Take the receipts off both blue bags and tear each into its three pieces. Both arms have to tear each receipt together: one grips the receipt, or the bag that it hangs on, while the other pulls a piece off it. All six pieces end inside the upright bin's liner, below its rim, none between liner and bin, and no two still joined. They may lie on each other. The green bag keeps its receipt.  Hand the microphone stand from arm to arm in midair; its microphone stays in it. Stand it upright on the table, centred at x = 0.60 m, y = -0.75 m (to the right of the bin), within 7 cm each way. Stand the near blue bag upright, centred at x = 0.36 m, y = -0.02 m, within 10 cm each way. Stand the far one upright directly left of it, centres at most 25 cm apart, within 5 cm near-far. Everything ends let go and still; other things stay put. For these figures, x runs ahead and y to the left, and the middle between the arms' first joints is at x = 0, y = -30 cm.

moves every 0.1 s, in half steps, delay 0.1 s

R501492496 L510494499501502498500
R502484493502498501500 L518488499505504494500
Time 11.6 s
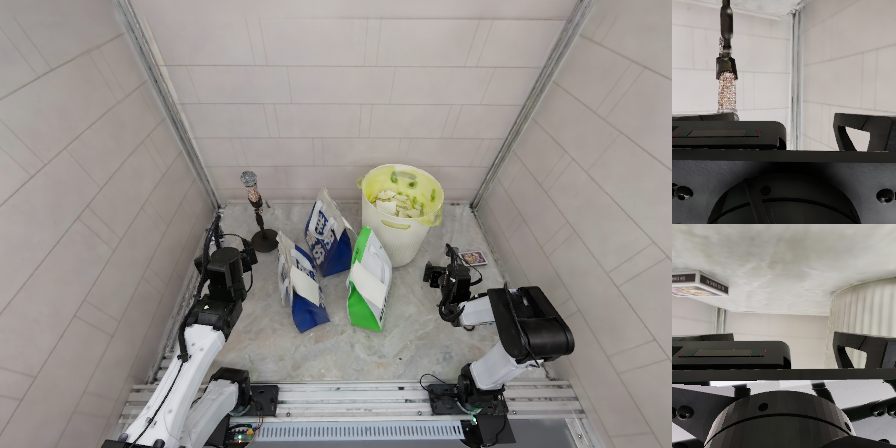C549 R596705381518541589402506517090 L425653363461527588409501459090

R507460481505494503500 L542472494509510489490
R511438472509490504500 L560454491516516483490
R515412458513486502500 L584430480523522470483
R512402449511480503500 L597410469527526463488
R506396442509474504500 L607412454524530455484
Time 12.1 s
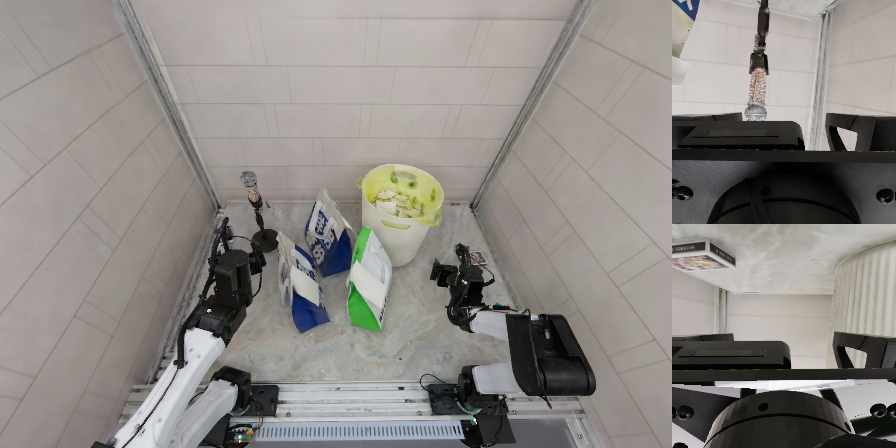C549 R598693377515534593401503515090 L438649361475525593405511471072

R499398440503468503500 L606424442519532451489
R482396447497458503500 L599450431510532447486
R471384457495452504500 L595468424501534448491
R454370464495442504492 L586484416494534450489
R442368465493436504492 L578492410490536451493
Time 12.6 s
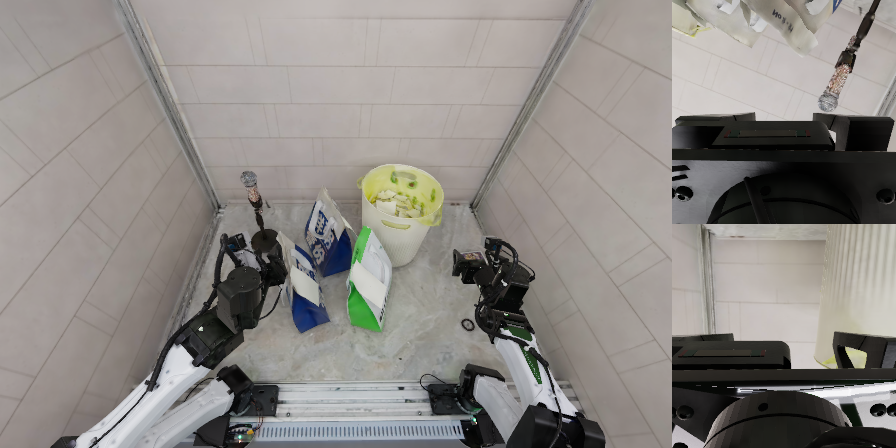C549 R602664367500523597400502499089 L463638349510519598409541502050

R434370467493432504491 L563504409484534453489
R430370466493432504495 L550514408480534454493
R420382463491430505495 L538532418477530463492
R413390459490428503500 L531550426475526472495
R395410454488426503500 L520568446475518486494
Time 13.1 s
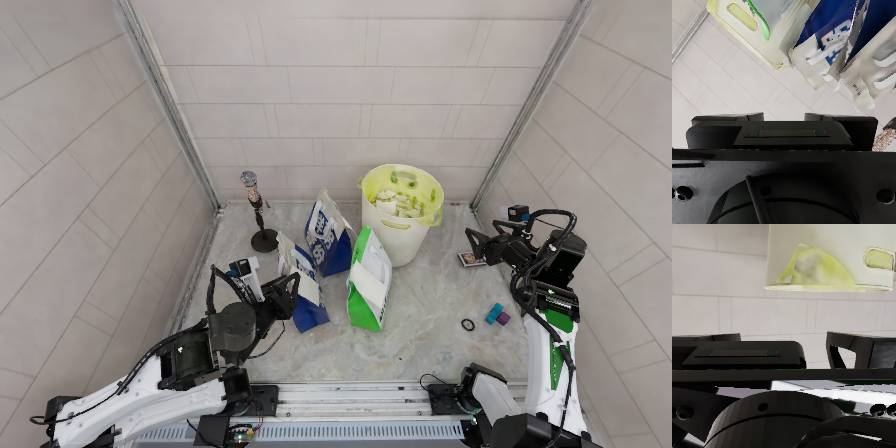C549 R594632364466521592407504464077 L478638329545519587429566523035

R383424451488424501500 L514572463478512496500
R367436443487422500500 L504572486483502507500
R356442442487420500500 L502570499489496512500
R360450441487424498500 L502570506492494517500
R368454441485428498500 L500568508493494519500
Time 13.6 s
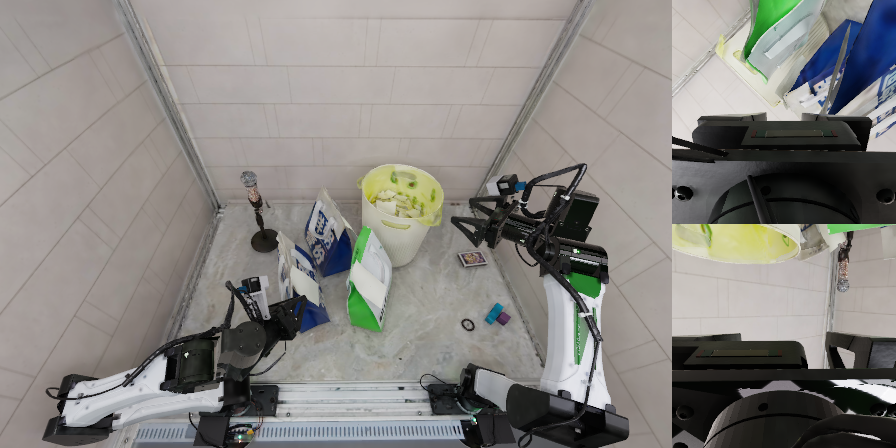C549 R572614360429525566433504426077 L481652323552529580430569520031

R384460444485434498500 L499558511495494518500
R394464446485440498500 L499552511494494516500
R408480450485452498500 L496538507497496511500
R419490451487460500500 L497528505498496509500
R436502458488474501500 L499516502
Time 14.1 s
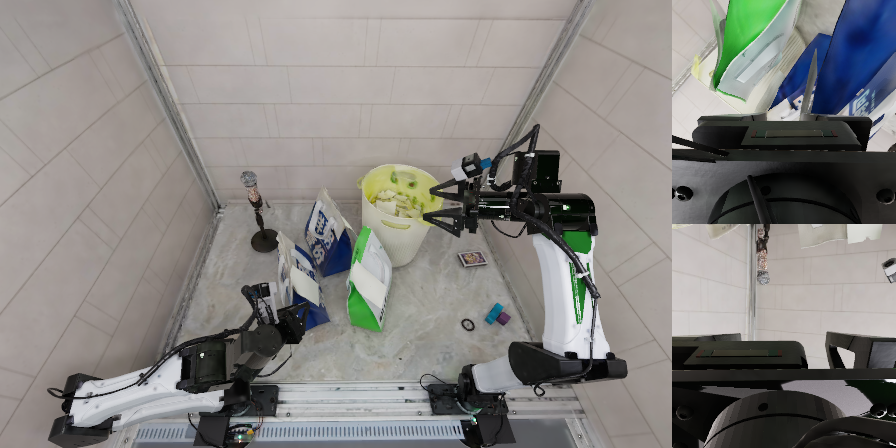C549 R549605354410530533467503406077 L481662324547536580424562517031

R449504467492482500500 L499506502
R465506479494492500500 L499504504
R476508488494498502500 L497504505
R490504495 L497504505
R496496493 L499502502
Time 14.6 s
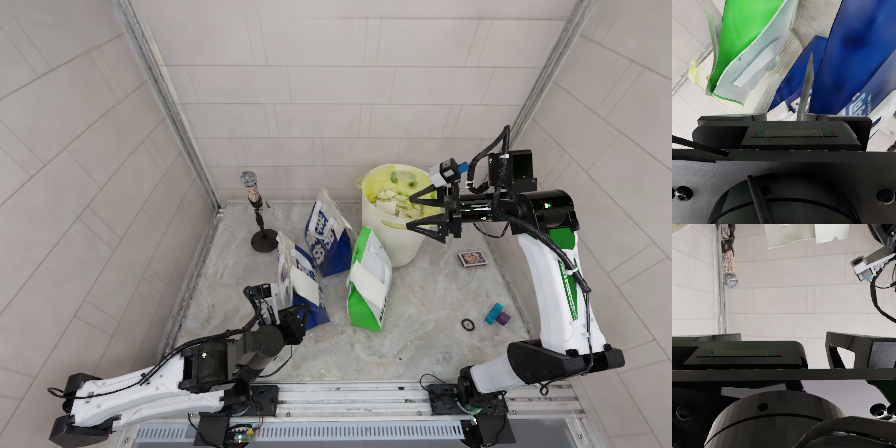C549 R540607350408532522477499403077 L481663324547537580423561517031

R498490492 L499502502
R499492490 L499502502
R499494488 L497502505
R499494488 L497502505
R499494488 L497502503
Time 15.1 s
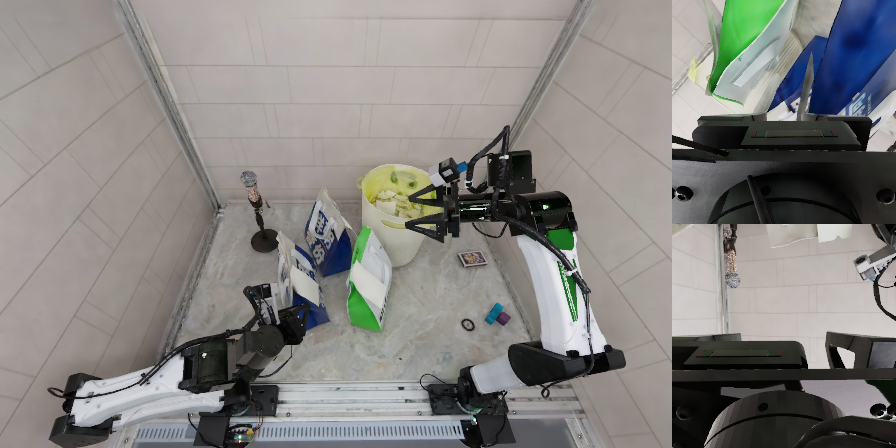C549 R540606350408531523476500403077 L482663324547537580423561516031

R499494488 L499502502
R499494488 L497502503
R499494488 L497502505
R499496488 L497502505
R499496490 L497502503
R498500494 L499502502
L499502502
R498504501 L497502503
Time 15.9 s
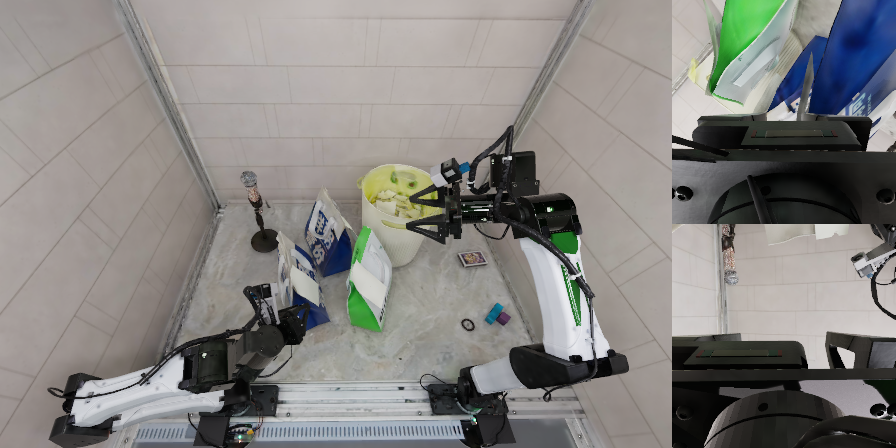C549 R540605349408530523476500403077 L482663324547537580423561516031

L497502503
L497502505
L497502505
L497502503
L499502502
L497502503
L497502505
L497502505
L497502503
L500506506499496504500
L501508512498494509500
L502512520496490514500
L504512528496486516500
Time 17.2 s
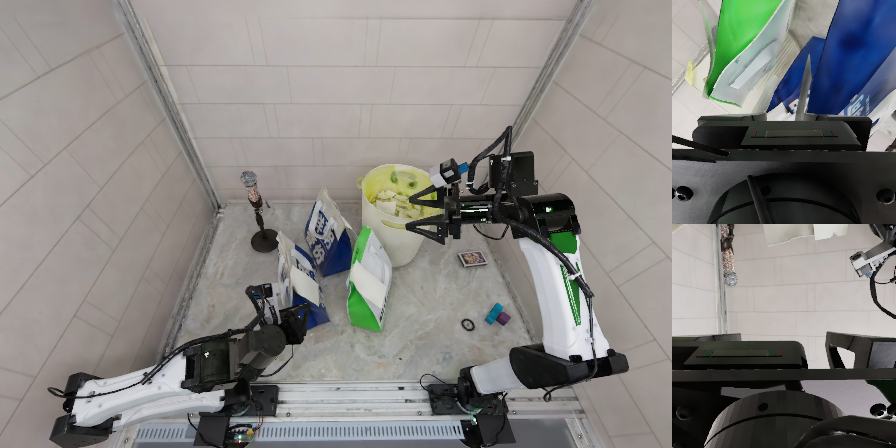C549 R540606349407531522476499403077 L482665324545539580421559515031

L505504530496486514492
L505496530497488511492
L503488526498488507489
L505486524499490504493
L504486520499492504490
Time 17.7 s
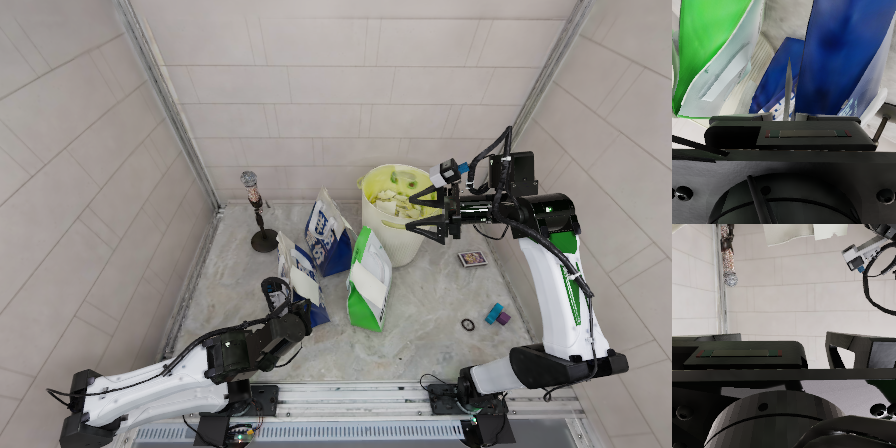C549 R540606349407531522476499403077 L482669330533547582413550506019

L502486520501492502493
L502484520501492502495
L504484520501492502500
L503482518501492502500
L501484516501492502500
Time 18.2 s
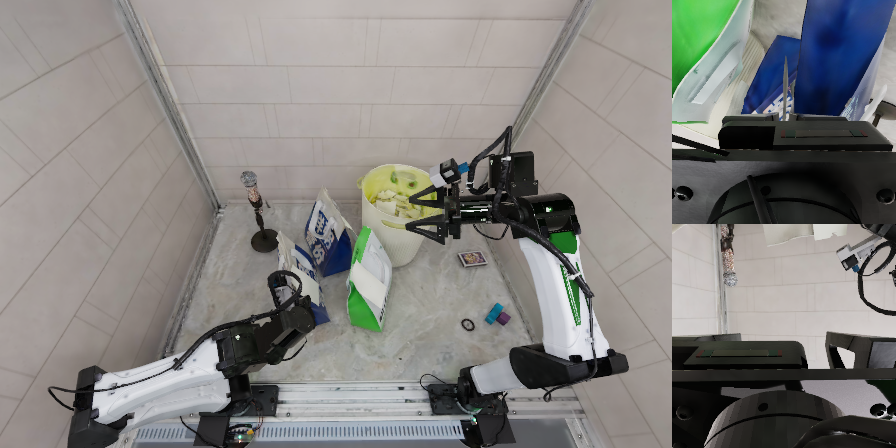C549 R540606349407531522476499403077 L483670333527551582411546501008

L500484513502494499500
L496482509503496497500
L496482507503496497492
L496482507503496497492
L497482505
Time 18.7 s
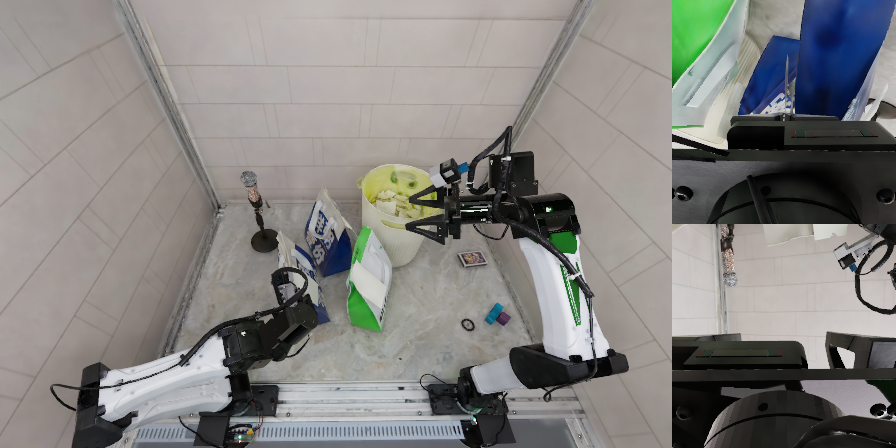C549 R540606349407531522476499403077 L483670334525552582410544499000

L497482505
L497482505
L505490509501500498500
L512500511501504498500
L516506518
L520516519499506498500
L516522518498506501500
L513520517499506502500
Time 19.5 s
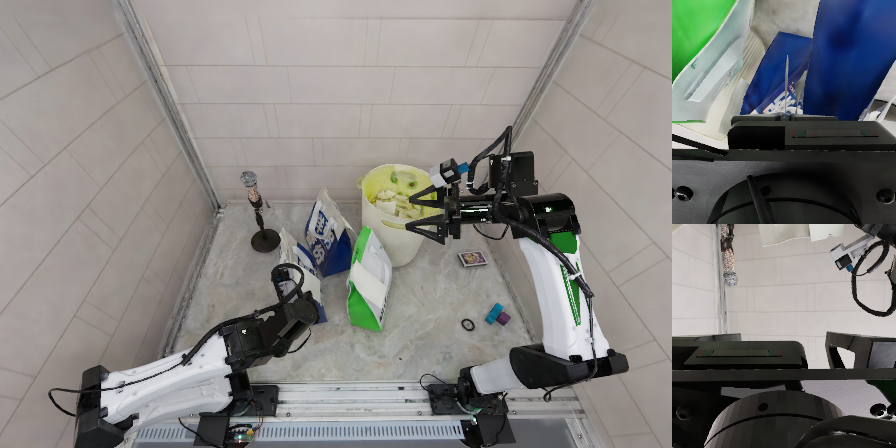C549 R540606349407531522476499403077 L485671336526551582412547500000

L506506513502502501500
L499488511506498500500
L498488509506496500500
L496490507
L496490507
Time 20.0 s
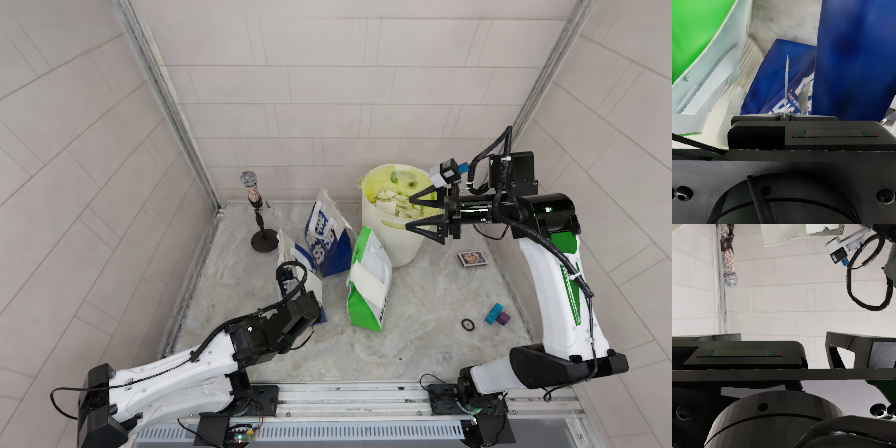C549 R540606349407531522476499403077 L486673338527552581411545500000

L496490507
L496490507
L496490507
L498490507
L499492504
L499494502
L501494502
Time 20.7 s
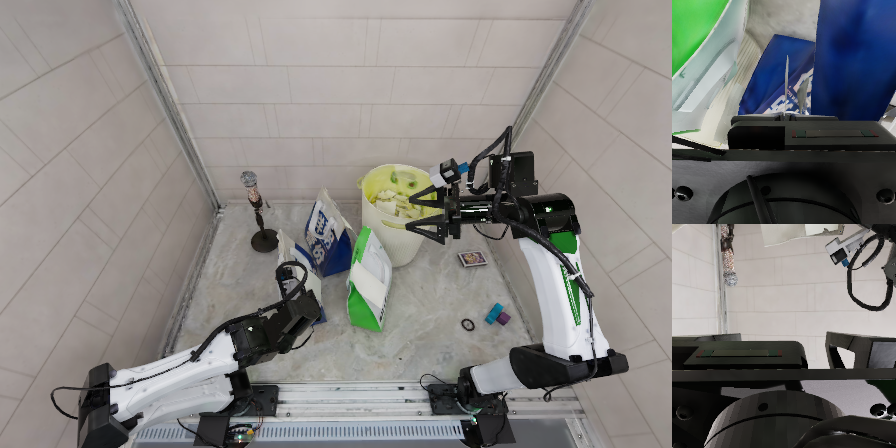C549 R540606349407531522476499403077 L485673338525551582411545499000

L501494502
L501494502
L501494502
L501494502
L501494502
L500494500
L500494500
L500494500
L500494500
L504490501
L506486500
L511476501499502498500
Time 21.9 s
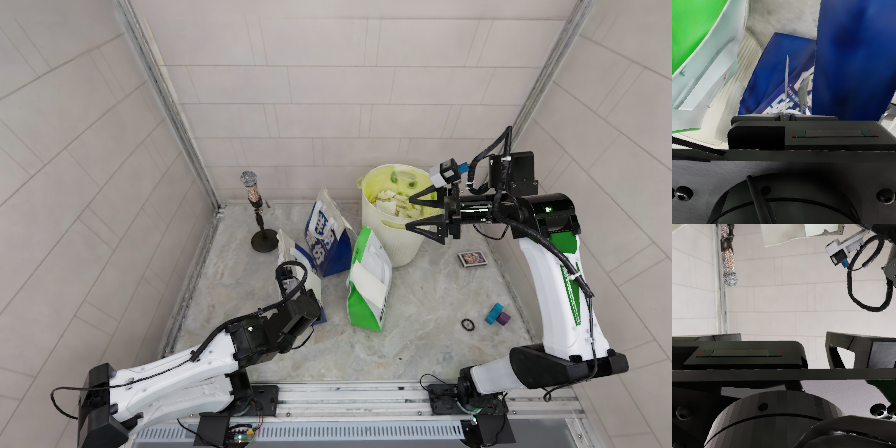C549 R540606349407531522476499403077 L485672339525550583411545500000

L514470498500506500500
L516450497504514501500
L519436494507524504500
L519418492512538505500
L516406491516548504500
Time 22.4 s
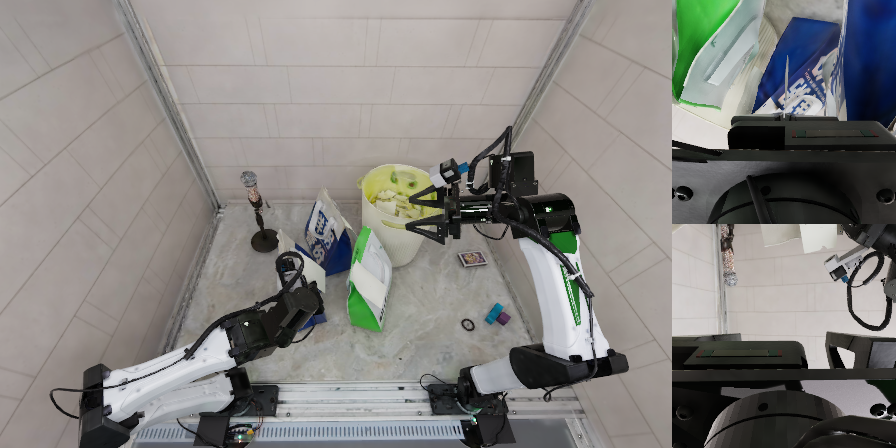C549 R540606349407531522476499403077 L488661340530546584412547506000

L518402489520558505500
L525404484521566506500
L537418483521572508500
L547430482523574508500
L559450483523578508500
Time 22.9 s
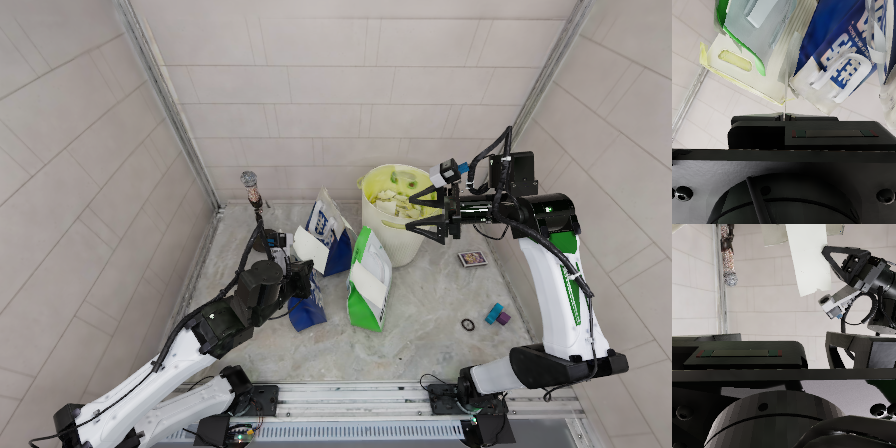C549 R540606349407531522476499403077 L487641343551535579417544534000

L570458484524582505500
L576458488529584500500
L580456489532586497500
L580452487536588494500
L578440483539590491500
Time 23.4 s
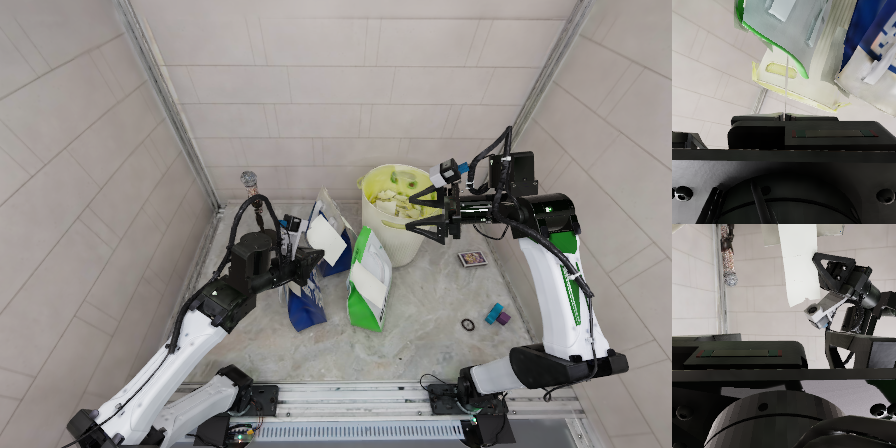C549 R540606349407531522476499403077 L495637347576531557435536567000

L575432480543592490500
L572436477543592490500
L569446472539592491500
L566454470536590489500
L566466468532584489500
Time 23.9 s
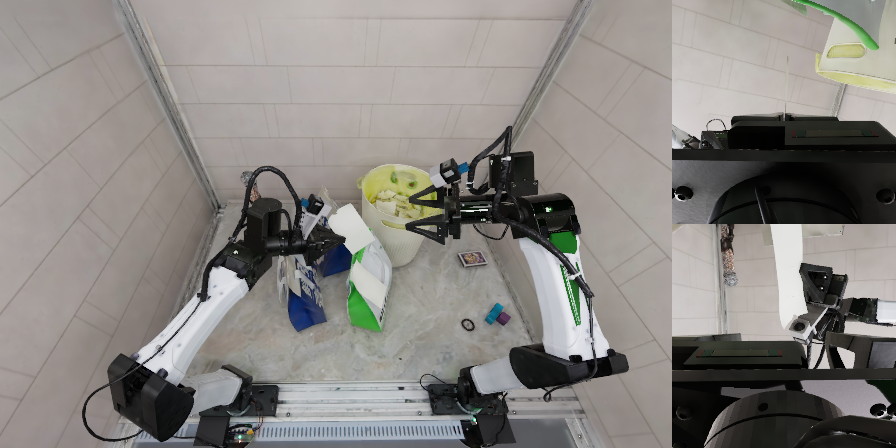C549 R540606349407531522476499403077 L509628350596521521475521595000

L561480466526580490500
L555494467519568492500
L549502469512558492500
L533510478507538496500
L521514492506520498500
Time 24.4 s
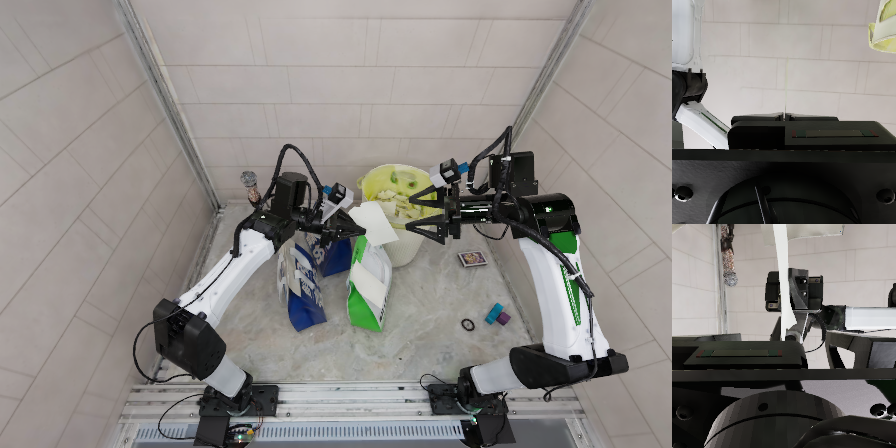C549 R540606349407531522476499403077 L520625352598516488511504599000

L510510491502512499500
L507504488498510501500
L506502486496510499500
L504504486494510500500
L506508486492510500500
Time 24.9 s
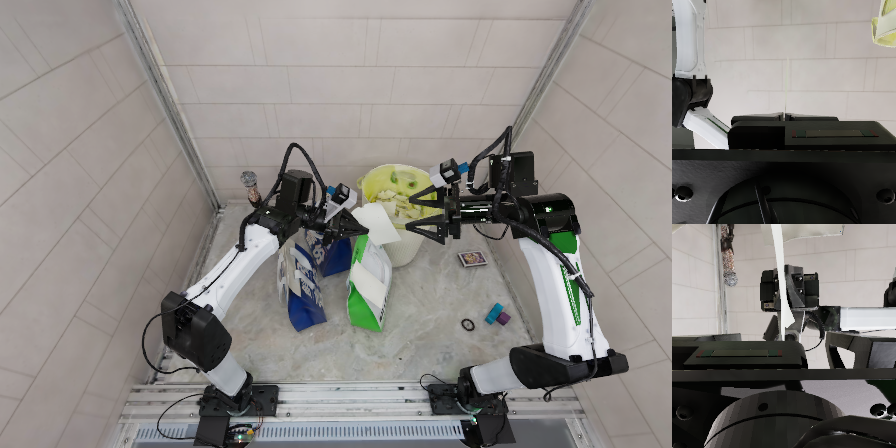C549 R540606349407531522476499403077 L521625353598517486514499599000

L506508486492510500500
L506508486492510500500
L504508486494510500500
L504506486494510500500
L506506486491510498500
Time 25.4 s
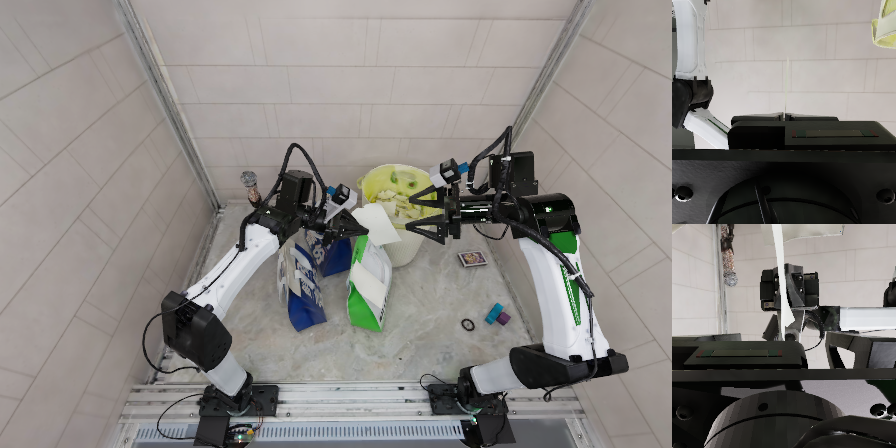C549 R540606349407531522476499403077 L521626353597517486514499599000

L506506486491510498500
L506506486491508498500
L506506486491510498500
R494500502502498499500 L506506486491510498500
R488498503502496499500 L504508486491510498500
R472498510504492499500 L504508486491510498500
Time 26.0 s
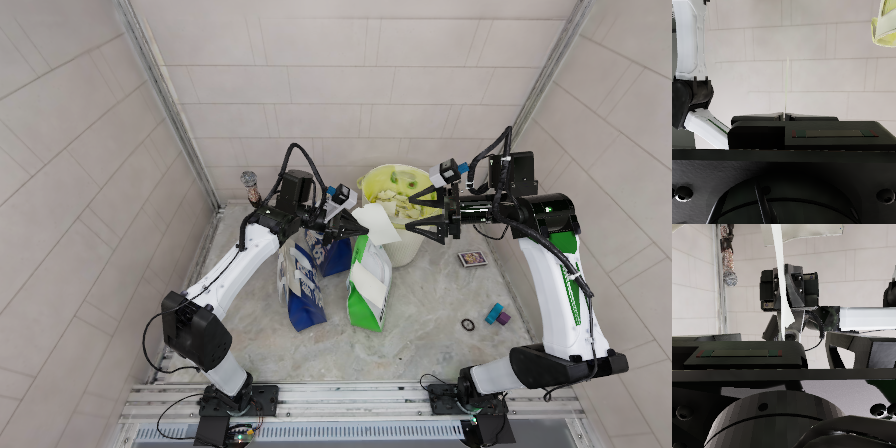C549 R539606349407531522477499403077 L521625353597517486514499599000

R461496516506490498500 L504508486491510498500
R449494517508490498500 L506508486491510498500
R444492516508494500500 L506508486491510498500
R446496514508498500490 L504506486492508500500
R448498515507502502490 L504506486492508500500
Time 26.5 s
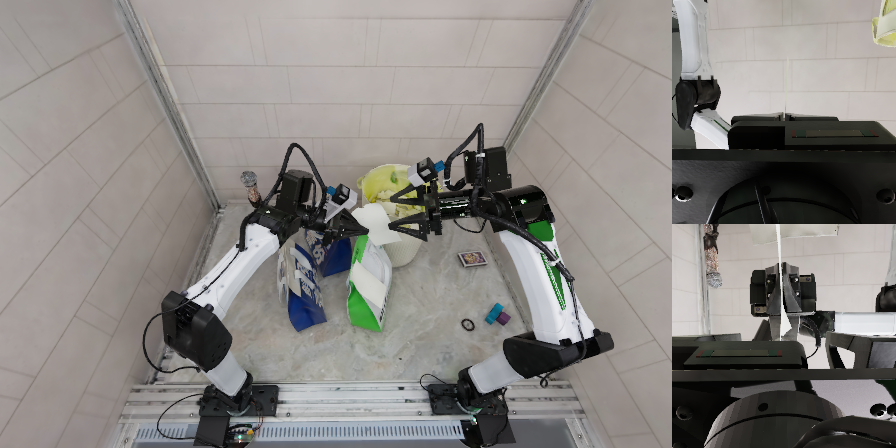C549 R529607351406532514485500401074 L521625353597517486515499599000

R456506519504504501484 L505506488492508500500
R463508521502506501488 L505506488492508500500
R474500518504506501489 L505506488492508500500
R482500516502506501494 L504504486491508498500
R491500513 L504502486493508498500
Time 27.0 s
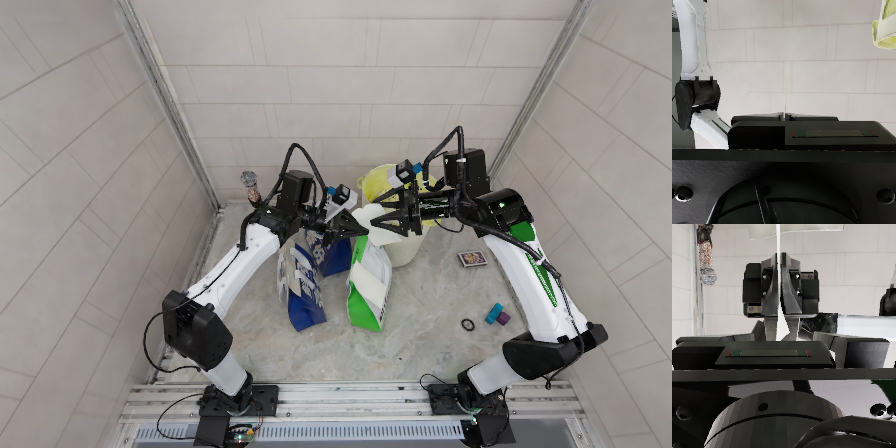C549 R521609352406532514486502401053 L521626353597517485515500599000

R496500509 L504502486493508498500
R498500507500502500460 L504502486494508500500
R499498504500502500460 L504504484494508500500
R499498504500502500469 L504504484494508500500
R499498504500502500488 L504502486493508498500
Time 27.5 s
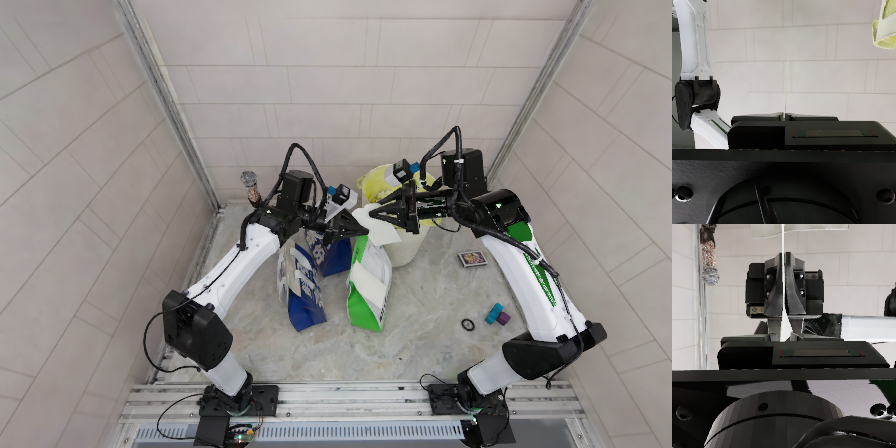C549 R520609353406532516484502401007 L521626353597517485515500599000

R499498504 L504502486493508498500
R499498504 L504504486494508500500
R499498504 L504504486494508500500
R499498504 L504504486494506500500
R499498504 L505502488494506500522
R499498504 L505504488494506500522
R499498504 L505504488494506500516
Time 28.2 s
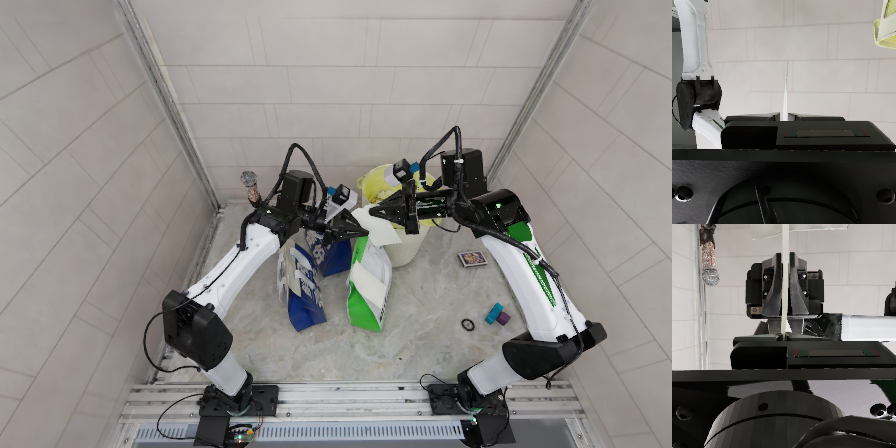C549 R520609353406532516484502401000 L521626353597517485515500599014

R501496502 L505504488494506500500
R500494500 L505504488494506500500
R501492498 L505504488494506500500
R501492498 L500496487496506499500
R501492498 L497490490497504497500
R501492498 L491482492499502496500
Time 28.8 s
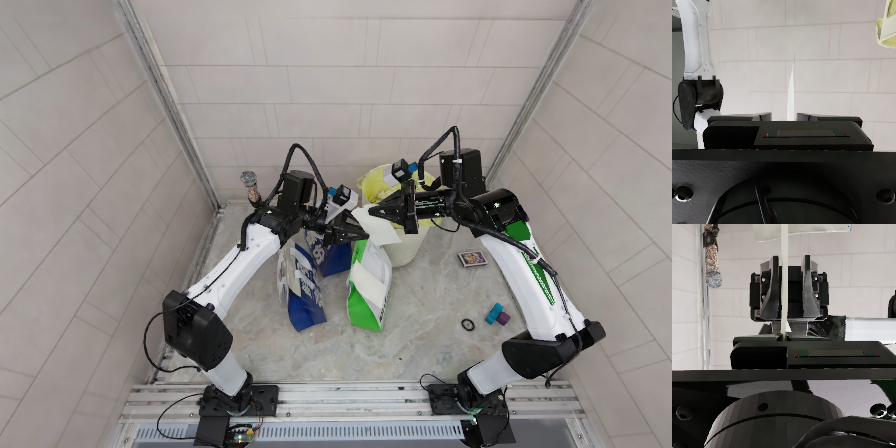C549 R520610354407532516483501401001 L522626352597517484516500599022

R501492496 L490476493503502495500
R501492498 L490478493
R501492498 L491478492
R501492498 L491478492503502497478
R501492498 L491478492503502497478
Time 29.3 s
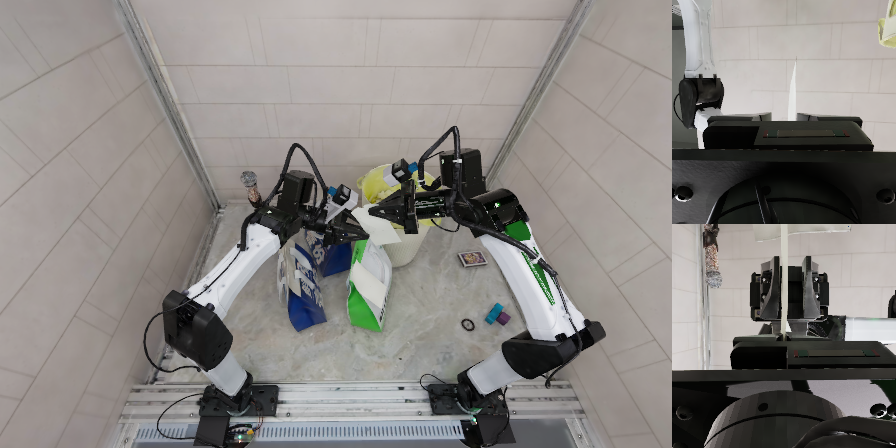C549 R520610353407532516483501401001 L522626352597517484516501599015

R502492499 L493478492503502497492
R504498505 L493482492
R504500505 L493484492
R504500505 L492486494
R504496507 L492484494
R504492507 L494486493
R506480507 L493486492
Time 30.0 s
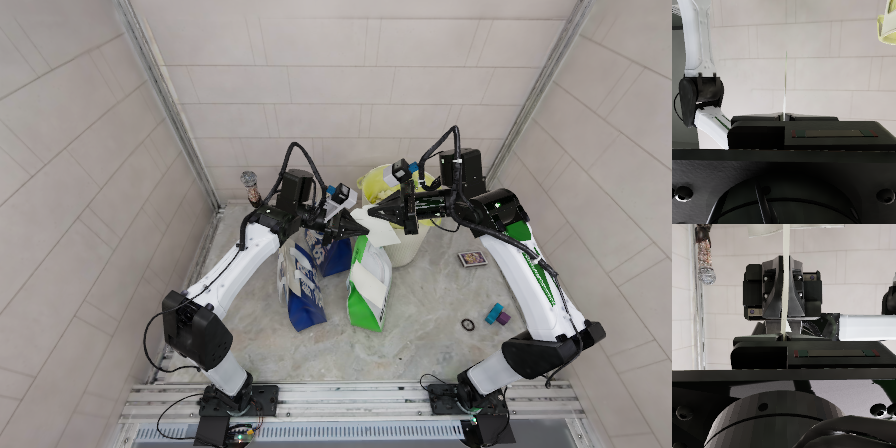C549 R519609352406531514486501401000 L521625352597516484516500599000

R508472506 L493486492
R519462509 L492488494
R530456510507504502500 L493492492
R555464525509506502500 L493498492
R580472539511512501500 L493506490492502502500
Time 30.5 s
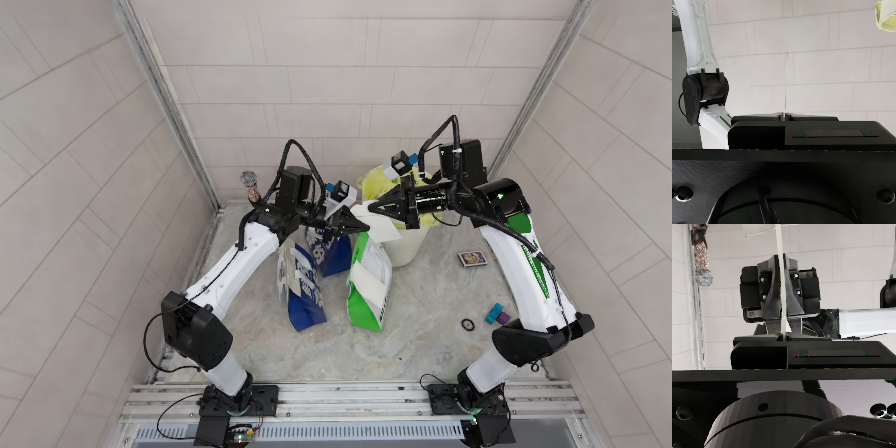C549 R520606352406533511487496401000 L522622352598515485516495599000

R608494568512522499500 L490510488490502503500
R625522591508532493500 L486506489492504500500
R604560590495526491500 L487504491494502502500
R593576596490526493500 L490502493
R591584603488528493500 L490502493
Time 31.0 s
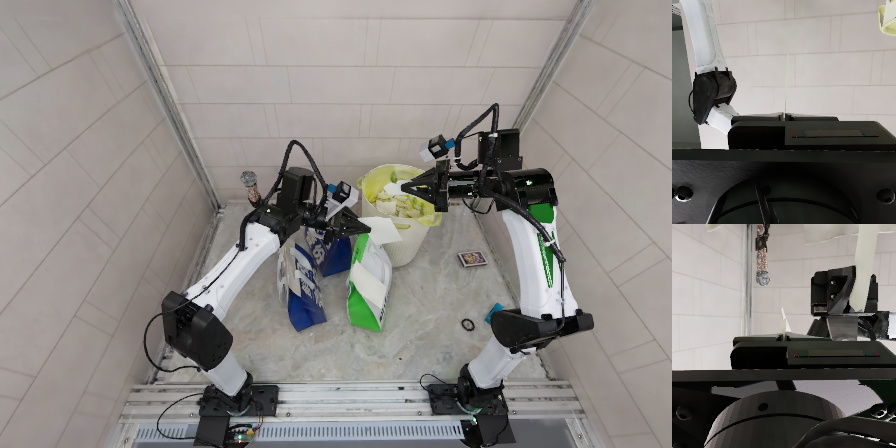C549 R541606369411533532467503406001 L522623352597516484517498599000

R590578607490530493500 L490500495
R579564606496526493500 L490498495
R571558600498524492500 L490498495
R554548584498518492500 L490498495
R541534569500514494500 L490496495
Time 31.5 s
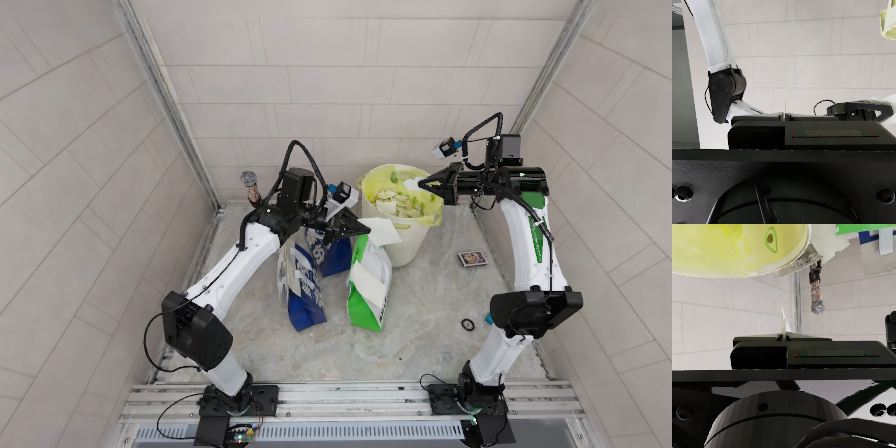C549 R558621390421540545449497414001 L522623352597516484517499599000

R527516548503510495500 L490496495
R520508532503506497500 L490496495
R513502517 L490496495
R510500507 L490496495
R509500504 L492496494
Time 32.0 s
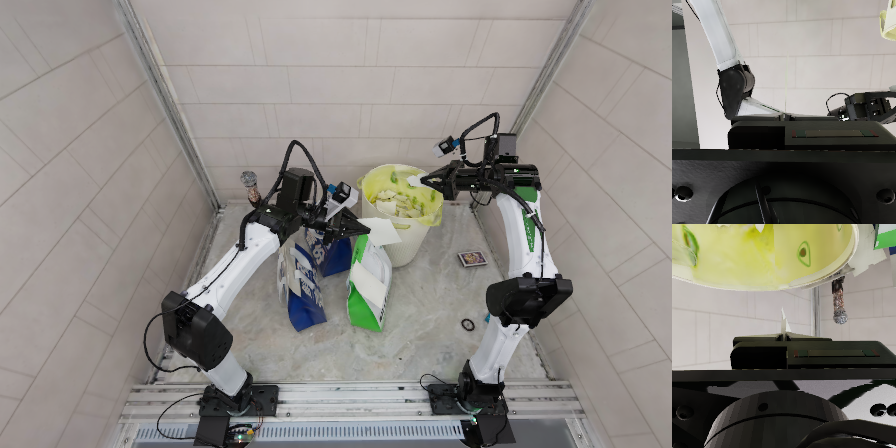C549 R562624398424542550445499417001 L522623352597516484517500599000

R507500502 L494496493
R507500502 L496496493
R507502502 L496496495
R507504502 L496496495
R507504502 L496496495
R507504502 L496496495
R507504502 L498496494
R507504502 L498496494
R507504502 L498496494
R504504501 L498496494
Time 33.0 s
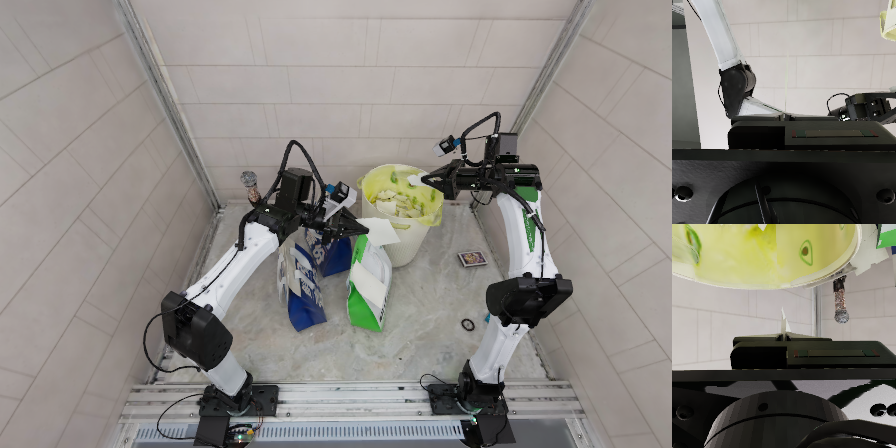C549 R562624398425542550444500417001 L521623352597516483517500599000

R502504499 L499496496
L499498496
hold
hold
hold
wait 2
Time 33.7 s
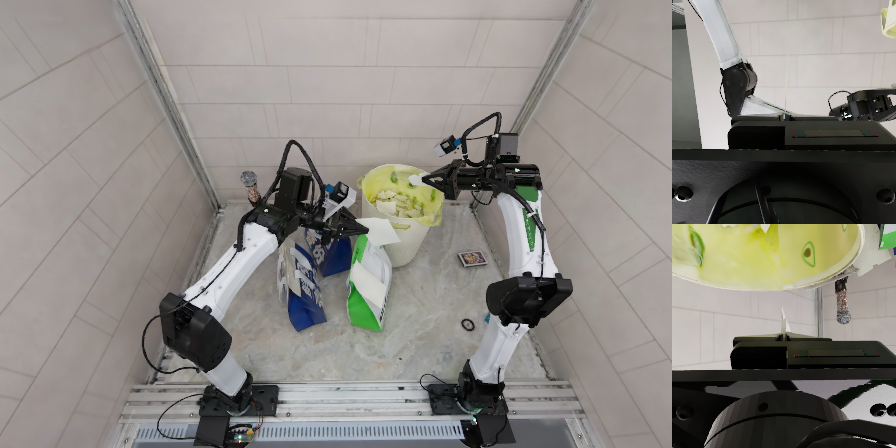C549 R563624399425542551444500417001 L521623351597516483517499599000

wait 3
R495512506495504497500
R492522515493508496500
R482554539484520488500
R474582562478532483500
R465612579470544477500
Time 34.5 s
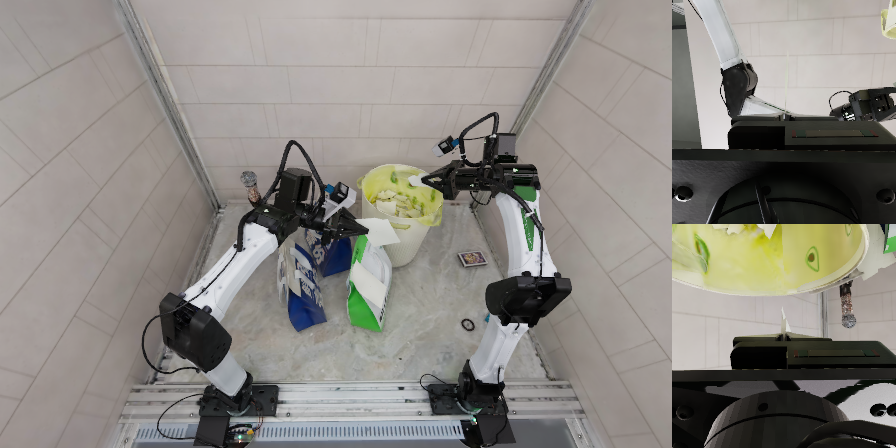C549 R562627401428546552441498419001 L521623351597516483517499599000

R471628592469554474500
R484632588471564471500
R496632580473570471500
R505624565475572472500
R511612557480570475500
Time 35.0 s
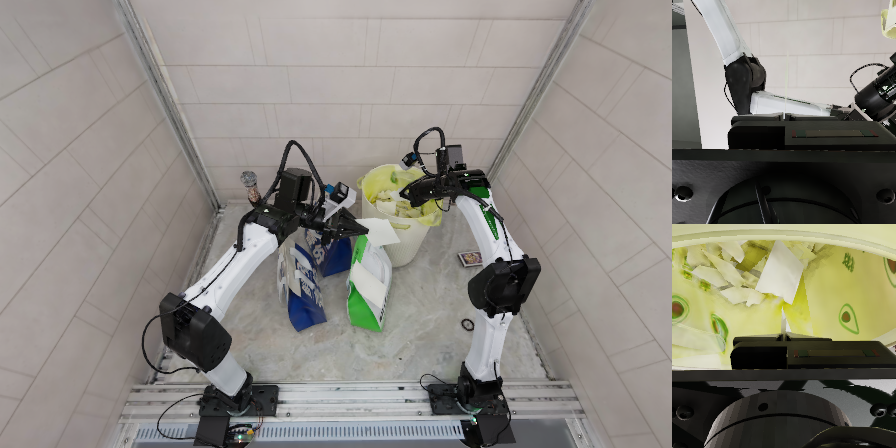C549 R554653412452568555421494439000 L521623351597516483517499599000

R515584544487560479500
R516560535493548483500
R516528527499534490536
R512508519505522494536
R505498515505514496523
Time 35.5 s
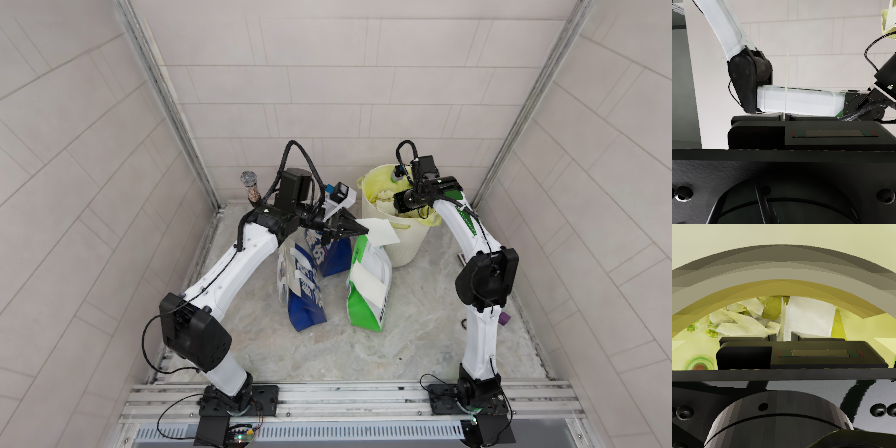C549 R555668417476579556407498463024 L521623351597516483517499599000

R500496513508510498500
R497496511506506498500
R496496509506506498500
R495486506508500500500
R495476504509494502500
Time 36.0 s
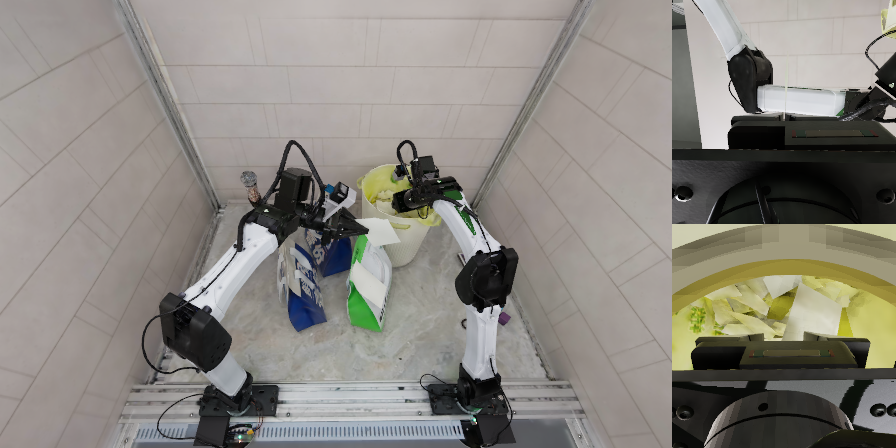C549 R555668418477579557406498465036 L521623351597516483517499599000

R495450497516482506500
R493422490522468512500
R494390479530454518500
R495360470536446523500
R486346454540438524500
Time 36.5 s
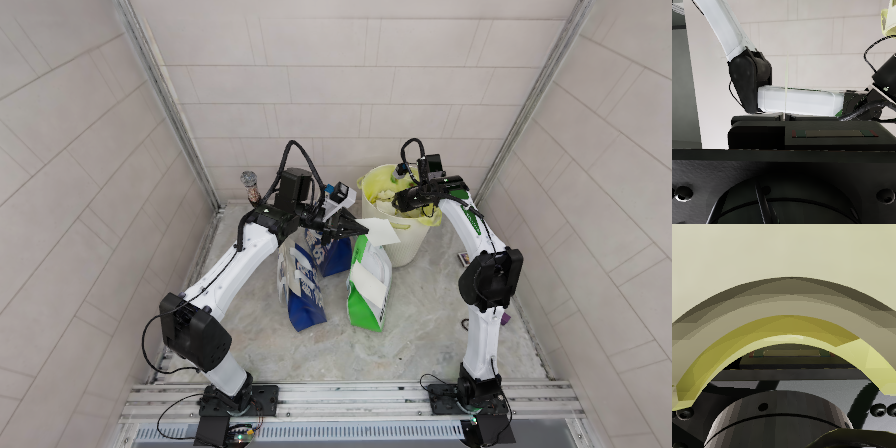C549 R555664417464575556412494452036 L521623351597516483517499599000

R476346440543432525500
R466358420540430524500
R463368402538430524500
R461382380533436520508
R461394361528442517508
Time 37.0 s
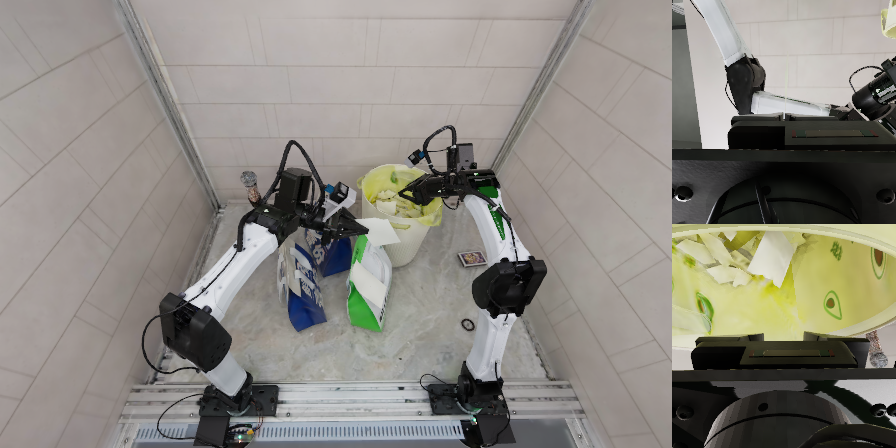C549 R554644408434557550436494423037 L521623351597516483517499599000

R460414337522448512514
R461432324515454510510
R462446319512458507514
R462452319510460505509
R459460324509462504513
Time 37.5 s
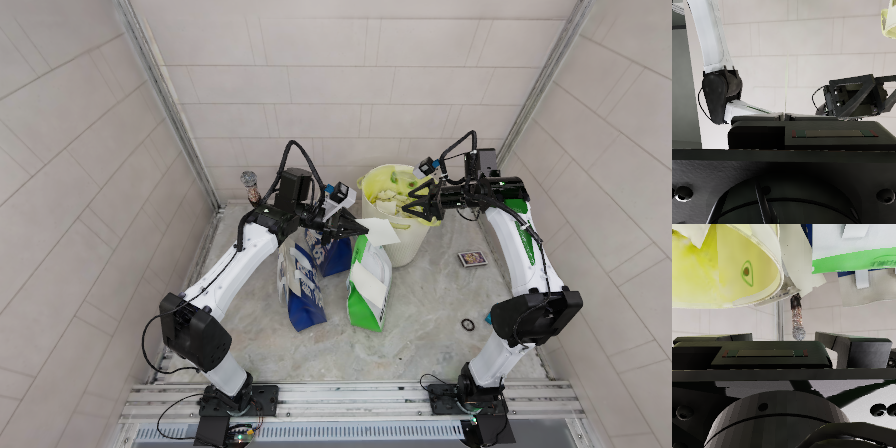C549 R549630380419547535460499408059 L521623351597516483517499599000

R458468329506462505509
R455480359503468503509
R454490386503474503505
R449506432501484502496
R448516463501490502494
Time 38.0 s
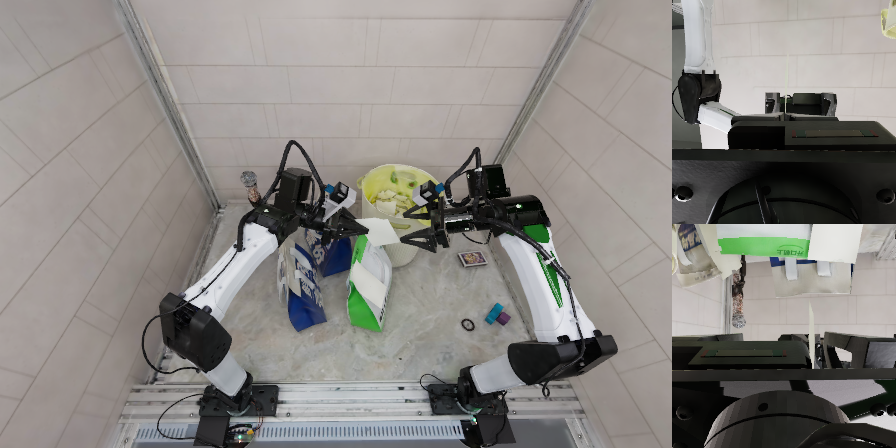C549 R540625354413545520479502402072 L521623351597516483517499599000

R452514491502498501485
R460512505504502501488
R473502508506506500488
R481496506506506500494
R490492501506506500500
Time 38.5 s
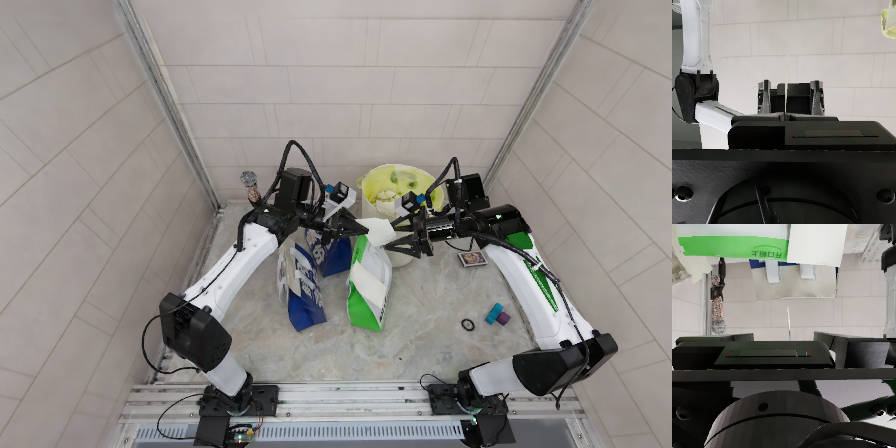C549 R532630351412545515484500401053 L521623351597516483517499599000

R495492497504504501500
R498492494504504501460
R498492492504502501460
R498492492504502499469
R500492494504504499488
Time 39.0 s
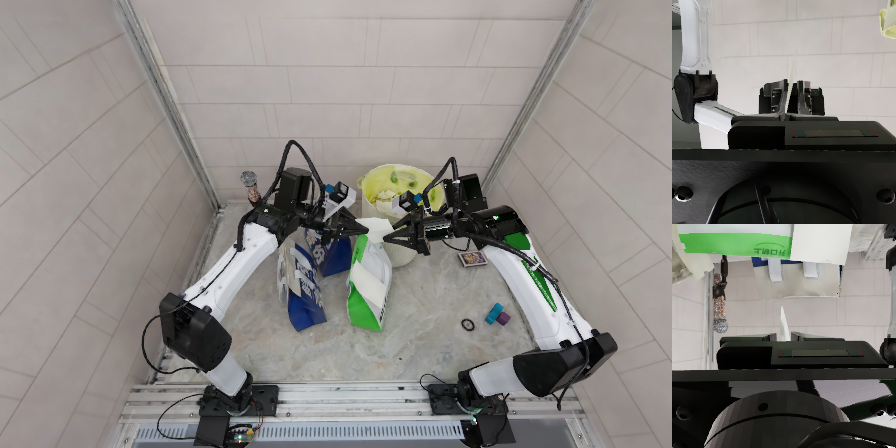C549 R531630352412544515483501401008 L521623352597516484516498599000

R501492498504504499500 L499500496
R504492501506506498500 L502500491
R504492501506506498500 L502500491
R504492501506506498500 L502500491
R506494500506506498500 L502500491
R510494499506506500500 L502500491
R520498498504506501500 L502500491
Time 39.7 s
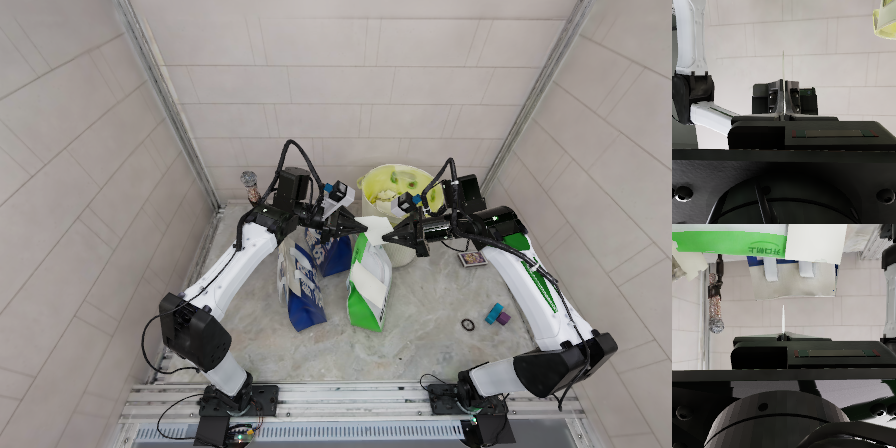C549 R530630351411544514484500401000 L520623352598516485515498599000

R529502500504504499500 L500500494
R542502502504504499500
R554504505504506499500
R569496515502508499500 L496500499
R582490524501512498500 L488500503
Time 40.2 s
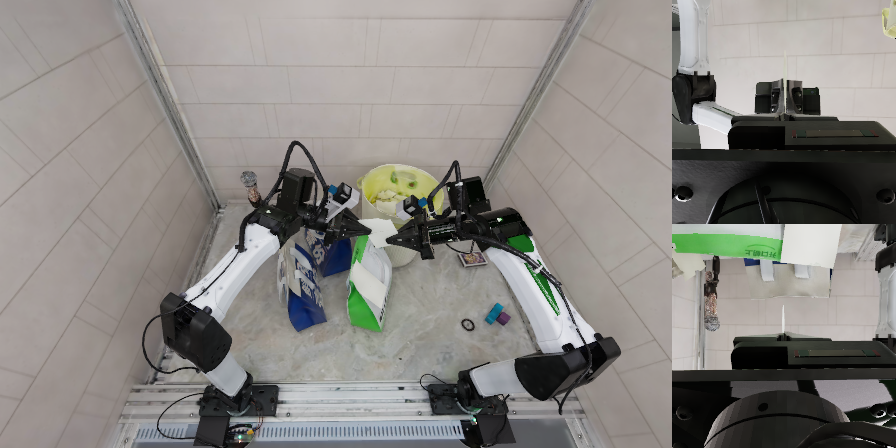C549 R533630349411543512488502401000 L523623351597516484517498599000

R595480553499522498500 L483502505
R580468566502520501500 L486504508
R551472581498518507500 L493502510
R541478603495524510500 L495502512504496499500
R542478623495530510500 L496502514504494501500
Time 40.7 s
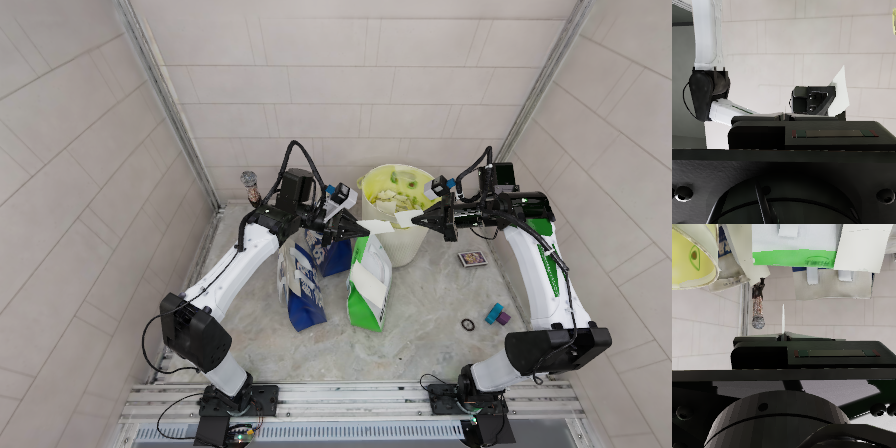C549 R550626364415544529470504405000 L521623349597515480520501598000

R539474634495534512500 L496502516504494501500
R540478630498534507500 L497500518506492500500
R540484622497534505500 L497500518506492500500
R537492598496528501500 L497500518506492500500
R532496580498522499500 L497500518506492500500
